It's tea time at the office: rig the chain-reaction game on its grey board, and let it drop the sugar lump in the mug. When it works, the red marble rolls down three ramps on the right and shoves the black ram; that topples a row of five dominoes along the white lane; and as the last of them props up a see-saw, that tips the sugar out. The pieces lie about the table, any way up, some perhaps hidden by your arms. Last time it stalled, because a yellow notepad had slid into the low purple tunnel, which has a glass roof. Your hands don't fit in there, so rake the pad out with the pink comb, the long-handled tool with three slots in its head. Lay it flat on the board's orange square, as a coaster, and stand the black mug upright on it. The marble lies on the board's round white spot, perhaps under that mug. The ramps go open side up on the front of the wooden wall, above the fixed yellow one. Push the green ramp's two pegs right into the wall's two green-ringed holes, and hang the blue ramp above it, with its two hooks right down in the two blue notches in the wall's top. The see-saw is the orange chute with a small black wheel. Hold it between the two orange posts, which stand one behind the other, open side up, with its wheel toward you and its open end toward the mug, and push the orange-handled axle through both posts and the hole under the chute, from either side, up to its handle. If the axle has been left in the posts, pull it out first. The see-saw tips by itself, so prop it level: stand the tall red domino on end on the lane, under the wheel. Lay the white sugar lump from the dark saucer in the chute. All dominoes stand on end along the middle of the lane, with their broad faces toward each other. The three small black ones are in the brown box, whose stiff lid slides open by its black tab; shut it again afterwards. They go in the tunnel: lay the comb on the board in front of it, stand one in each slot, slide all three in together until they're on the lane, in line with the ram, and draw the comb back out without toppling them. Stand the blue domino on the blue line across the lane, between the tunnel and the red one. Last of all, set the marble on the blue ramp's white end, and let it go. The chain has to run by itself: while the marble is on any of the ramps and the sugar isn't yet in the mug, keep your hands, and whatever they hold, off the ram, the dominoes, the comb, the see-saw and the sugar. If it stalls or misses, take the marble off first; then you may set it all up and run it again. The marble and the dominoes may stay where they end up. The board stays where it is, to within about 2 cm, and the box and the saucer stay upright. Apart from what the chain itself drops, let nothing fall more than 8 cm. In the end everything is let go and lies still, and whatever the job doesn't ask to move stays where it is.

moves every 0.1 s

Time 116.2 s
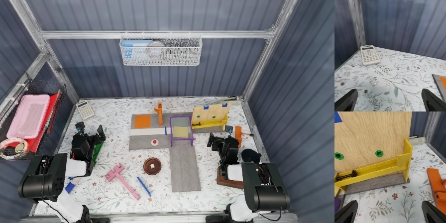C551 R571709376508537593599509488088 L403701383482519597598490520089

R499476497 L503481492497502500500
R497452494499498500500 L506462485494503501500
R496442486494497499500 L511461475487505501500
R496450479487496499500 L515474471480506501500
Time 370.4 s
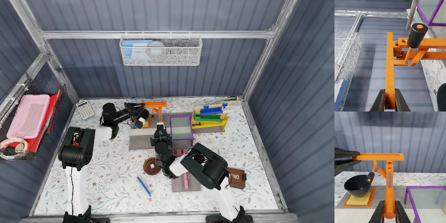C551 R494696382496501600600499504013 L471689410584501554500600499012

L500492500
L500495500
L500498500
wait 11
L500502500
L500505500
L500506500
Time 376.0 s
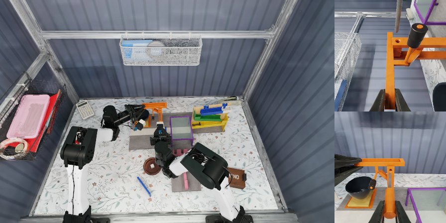C551 R493695383496500600600500504013 L471692410584499554500600502012

R498509512499499499490
R499509513
R500508513498500498490
R499508511
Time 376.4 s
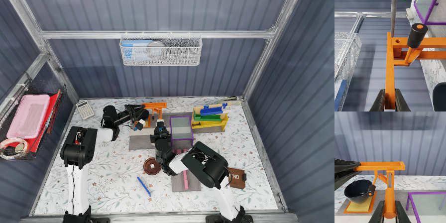C551 R493693386496499600600501504013 L471692410584499554500600502012

R499510508
R499512506
R499512505
R499512505
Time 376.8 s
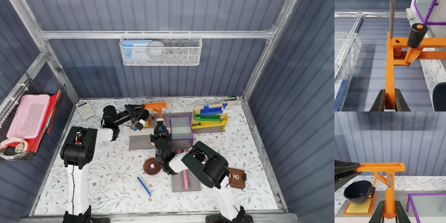C551 R493693386496499600600501504013 L471692410584499554500600502012

R499511505
R499511505
R499511505
R499511505
R499511505
R500510504
R500508503
R500504501
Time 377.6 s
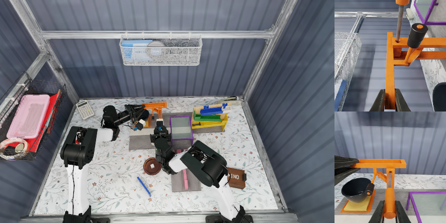C551 R493696387496501600600499504013 L471692410584499554500600502012

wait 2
R500501502
R500502504
R501502505
R501502505
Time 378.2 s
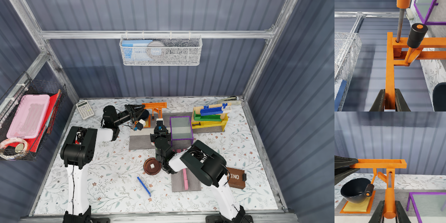C551 R493696388496501600600499504013 L471692410584499554500600502012

R501501503
R500501502
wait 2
R500502503
R499503506
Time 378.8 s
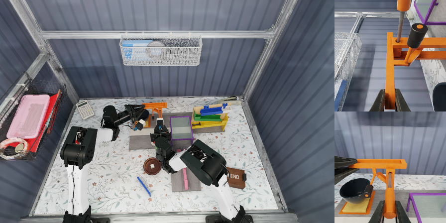C551 R493696389496501600600499504013 L471692410584499554500600502012

R499504507
R499502508
R500500507
R500500505
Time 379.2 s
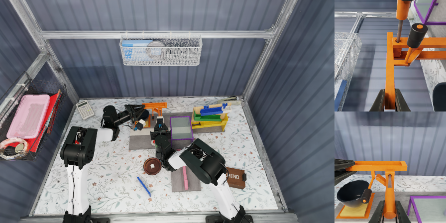C551 R493696391496501600600500504013 L471692410584499554500600502012

R499501503
hold
hold
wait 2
L500500500499500500514
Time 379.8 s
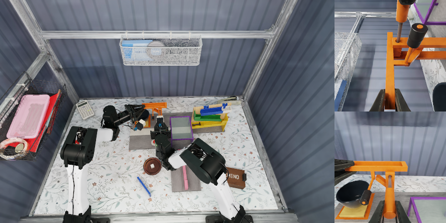C551 R493696392496501600600499504013 L471692410584499554500600502012

hold
hold
L500500500499500500491
L500500500499500500491
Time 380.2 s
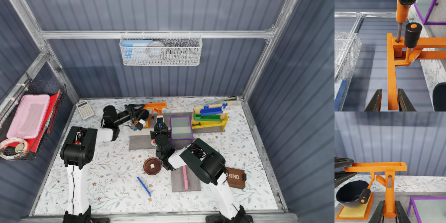C551 R493696392496501600600499504013 L471692410584499554500600502019

L500500500499500500494
hold
hold
hold
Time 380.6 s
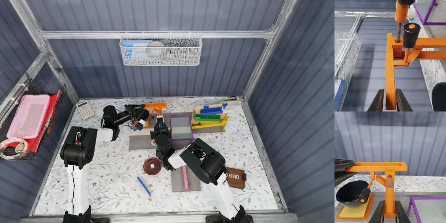C551 R493696392496501600600499504013 L471692410584499554500600501016

R499503503
R499504506
R499504506
R499504506
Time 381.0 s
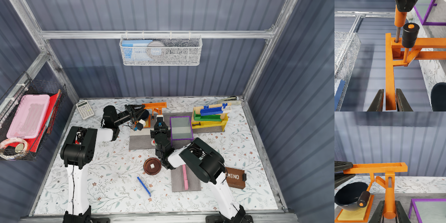C551 R493696394496500600600500504013 L471692410584499554500600501016

R499503507 L499498500
R500503508 L500498500
R500502508 L500498500
R500501508 L500498500
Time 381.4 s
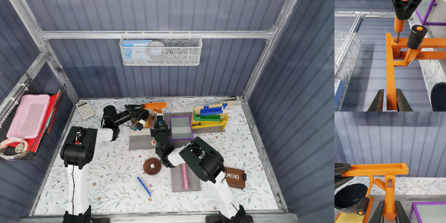C551 R493696396496500600600500504013 L471692410584499554500600501016

R500500507 L500498500
R500500505 L500498500
R500500502
L500498500
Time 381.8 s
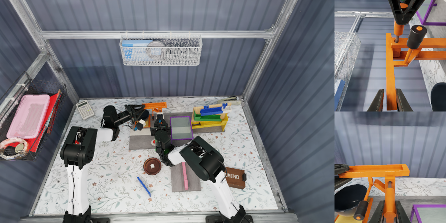C551 R493696397496501600600500504013 L471692410584499554500600501016

hold
hold
L500498500
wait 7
R500502504
R500502508
R499503510
R499503507
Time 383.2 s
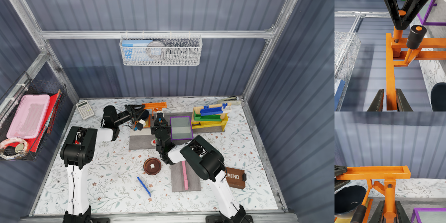C551 R493696400495501600600499505013 L471692410584499554500600501016

R499502506
R499501507
R499501509
R499501508
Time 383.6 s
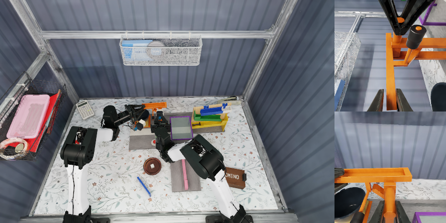C551 R493696402496502600600499504013 L471692410584499554500600501016

R499501504
R499501503
R500501503
R499501503
R499501503
R499501503
R499501503
R500501503
R499501503
R499501503
R500501503
R500501503
R500501503
R500501503502500501518 L500499500501500500540
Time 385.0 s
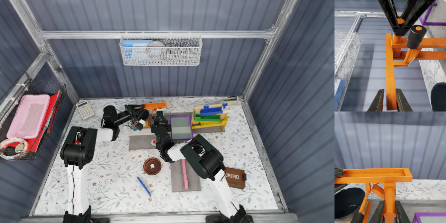C551 R493696402496502600600499504014 L471692410584499554500600501024

R499501503502500501518 L500499500501500500540
R500501503501500501515 L500499500501500500523
R501497501
R502494500
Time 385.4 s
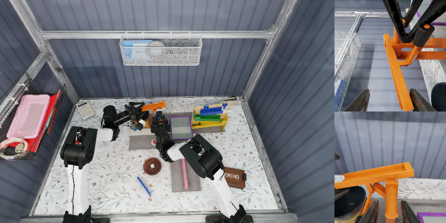C551 R492698403494503600600498506030 L471692410584499554500600501055

R502494500503502502500
R507497489501504502500 L489492493502500500500
R511500478500507501500 L478485487503501499500
R513502475499507501500 L477484485503501499500
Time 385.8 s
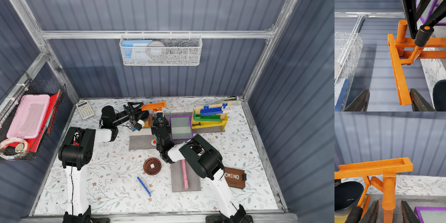C551 R493700402495505600600497505030 L470691409584498555500600502055

R518496468498506502500 L484494479497501500500
R521485464497505504500 L496509472489500500500
R522479468498505505500 L503518472486501501500
R528480472496507505500 L511521472483502501500
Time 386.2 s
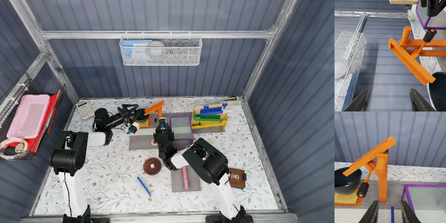C551 R498703391498513599600496503030 L465687401583500556501600499055

R537487475494508503500 L519521471482502501500
R544494473490509501500 L525524466479503501500
R536493479493508501500 L520521474482502501500
R535494478492507501500 L519522474481501502500
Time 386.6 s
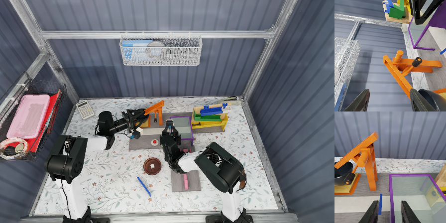C551 R507702384501522597600496499030 L472689392585507552500599486055

R536499474489506501500 L519525472479501502500
R539503469487505500500 L522528467477501502500
R540500468487505500500 L525527465476502502510
R540502468486505500500 L524527465476501502510
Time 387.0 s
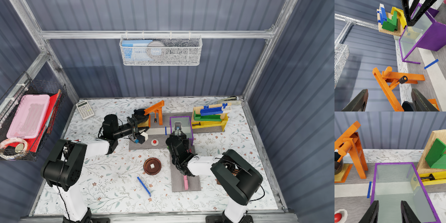C551 R517702376505535594600496496030 L479692382586517548498595470062

R542506466485505499500 L524527465475501503505
R531506475489504499500 L516524475481500502500
R531508474489504498500 L516523476481500502505
R533508472487504497500 L518524475481500502505
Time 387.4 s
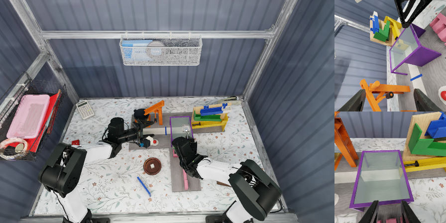C551 R526703368508547588600495494030 L485694375587524544497590456068

R540507466486505497500 L523524469479501503500
R532502474490504498500 L519520474483502502500
R532505473489504498500 L520521477483501502506
R534509470487504497500 L523524479481501503506
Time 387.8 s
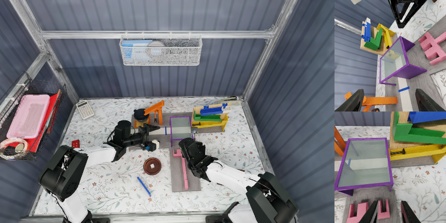C551 R535703361511557582599494492030 L493697367588530538495583445073

R540509465485504497500 L529526477479501503500
R530505473490503497500 L524521482483502502500
R530507472489502496505 L524519484483501502506
R532510469487502495505 L525522483482501502506
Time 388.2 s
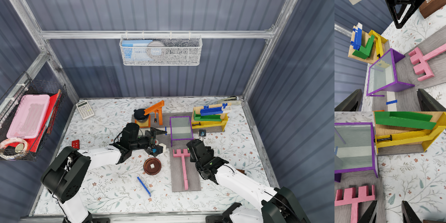C551 R544704353513566574599492490033 L501698361589535531493575434078

R538509465485502495500 L531525479479501503500
R540504465485502496500 L538528474477503503506
R538502465485501496500 L538530474476503504506
R536501466485501496500 L535529477477502504500
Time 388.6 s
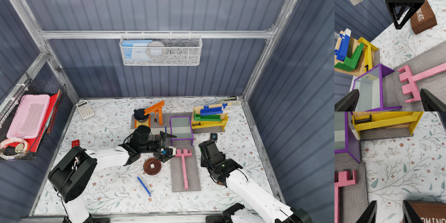C551 R556704344517576563598490486034 L513700353590539521490564423085

R534501466485500496500 L536529477477502505500
R534501466485500497500 L536529477477502505500
R534502466485500497500 L537529477477502505500
R533502466485500497500 L537529477476503505500
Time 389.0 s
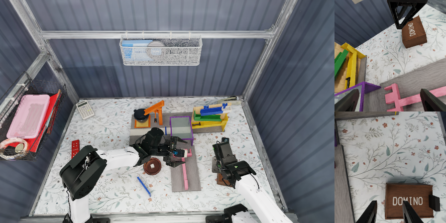C551 R567705334520585549598487482034 L525702346590542511487549414085

R532501467485499498500 L537529476476503505500
R532501468486499498500 L538528476476504505500
R521500476490497498500 L526526480481504505500
R523499482491496497500 L527527479481505505500
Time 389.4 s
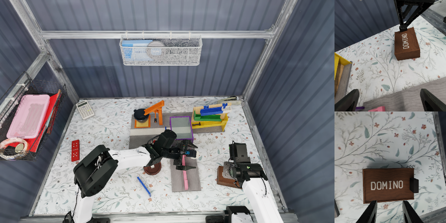C551 R577706325522591536597485479034 L536705341590544502485534407085

R529498486492496497500 L530528478480505505500
R536497489493498497500 L533528478480505505500
R529506491495497498500 L537530476479505505500
R519516495495495499500 L534531478480504506500
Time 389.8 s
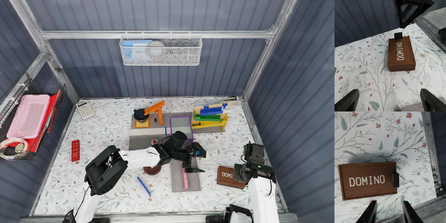C551 R588706321523593528595484475034 L547707337589545493482521404085

R513521497496495500500 L532530482481503506500
R508518499498495499500 L520529485485503506500
R505510502501496498500 L514532486488502507500
R503503504502496497500 L510535488491502507500
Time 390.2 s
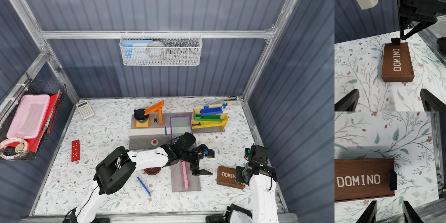C551 R590711320520595523596485477034 L555709335588545488482511402085

R502501503502497497500 L511536489492502507500
R502501502502497497500 L510536490494502507500
R502501502502497497500 L507534491494502506500
R502502501502498497500 L506532493495501506500
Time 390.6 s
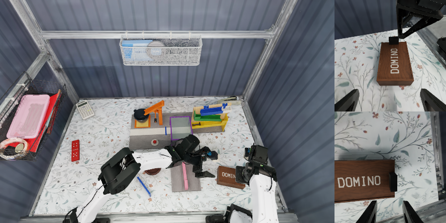C551 R590711320520595524596485478034 L558712333587547486481507402085

R502502501501498497500 L506531494496501506500
R502502501501498497500 L507531494496501506500
R502502501501498497500 L506532493496501506500
R502502500501498497500 L504531494497501506500
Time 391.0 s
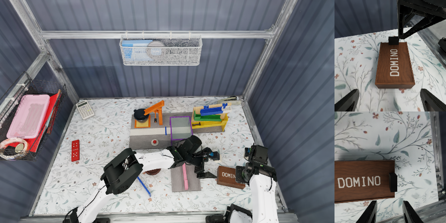C551 R590711320520595524596485478034 L560714332587548485481505402085

R502502500501498497500 L501529495497501506500
R502502500501498497500 L500527496497501505500
R502502500501498497500 L500525496498501505500
R502502500501498497500 L500525496498501505500
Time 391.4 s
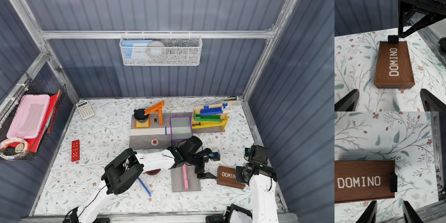C551 R590711320521595525596485479034 L560715332586548485481505402085

R502501500 L500525496498501504500
R502500501 L500525496498501504500
R502500501 L500525496498501504500
L500525496498501504500
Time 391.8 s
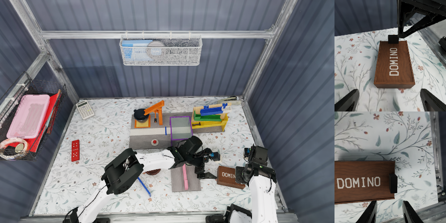C551 R590711320521594526597484479034 L560715332586548485481504402085

L500525496498501504500
L500525496498501504500
L500522496498501504500
L500514497
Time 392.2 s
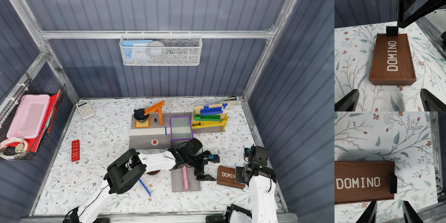C551 R590712320522594526597484480034 L560721331584551484480502402085

L501503498
L501497500
L501497500
L501498500
L501498500
L501498500
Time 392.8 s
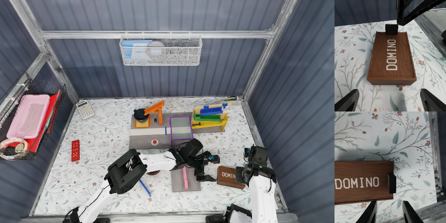C551 R590712320522594526596483479034 L560721331584551484480501402085

hold
hold
hold
hold
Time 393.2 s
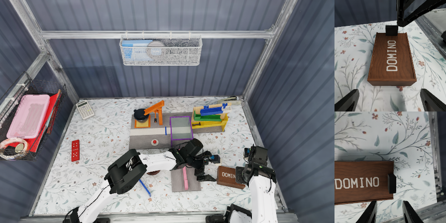C551 R590712320522594526596483480034 L560721331584551484480502402085

hold
hold
hold
hold
R504506508503500500500
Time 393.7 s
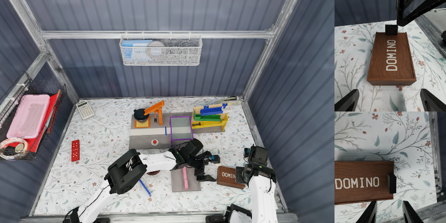C551 R590712321522594526596483480034 L560721331584552484480501402085

R508511514505500500500
R509511515505500500500
R510511515505500500500
R509511514504500500500
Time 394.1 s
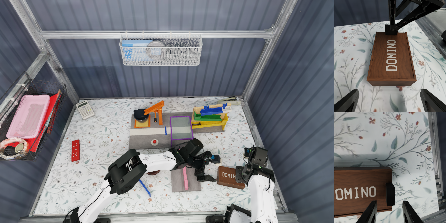C551 R593716323523593528596482479034 L560721331584552484480501402085

R506510510503500500500
R504508506502500501500 L501500500
R502507503501500501500 L502501500
R501509500499500502500 L503501499
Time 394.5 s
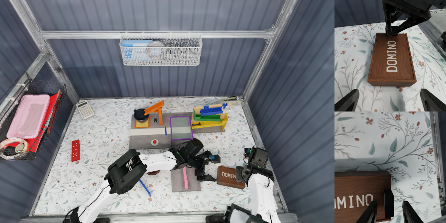C551 R594718324524593529596482479034 L560721331584551484480502402085

R500510499498500502500 L503503499
R500508499 L502504499
R500505500 L503506498
R500503500 L504507497
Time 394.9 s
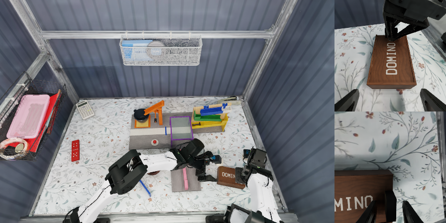C551 R594721324523593527596482480034 L562721331584551484480502402085

L504506497
L502505498
L501504500
L500503502
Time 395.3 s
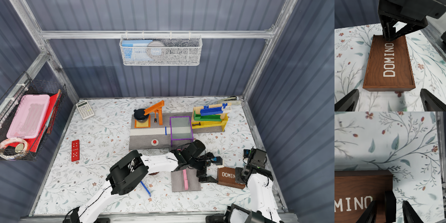C551 R594721324523593528596482480034 L562721330584551483479502402085

L500503502
L499503502
L499503502
L499503501
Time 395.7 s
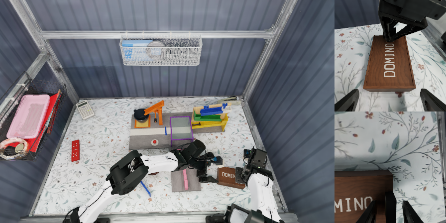C551 R594721324522594528596483480034 L563721330584551483479503402085

L499503502
L499503502
L499503501
L499503501
L499503501
L499503501
L499503501
L499503501
L499503501
L499503501
L499503501
hold
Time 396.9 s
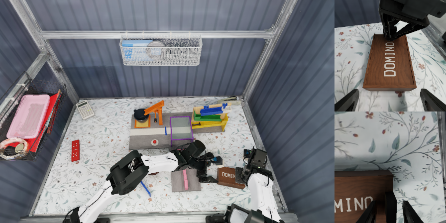C551 R594721324522594528597483480034 L562722330584551483480502402085

hold
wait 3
L500500500500500499494
L500500500500500499494
hold
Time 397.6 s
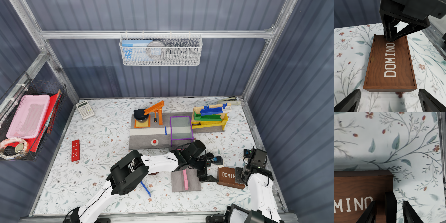C551 R594721324522594528597483480034 L563722330585551484480502402080

hold
L499502499
L498502498
L499502499499501501509
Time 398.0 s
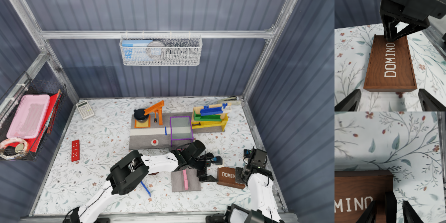C551 R594721324522594528597483480034 L563722330585551484480502402080

L499501499500501500509
L499500499500501500506
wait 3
L502502498
L504505498499500501500
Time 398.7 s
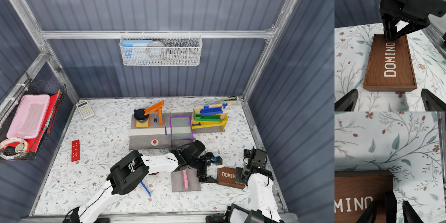C551 R594721324522594528597483480034 L563722330584551484480502402088

L507507498
L509506499
L512502499
L514498498
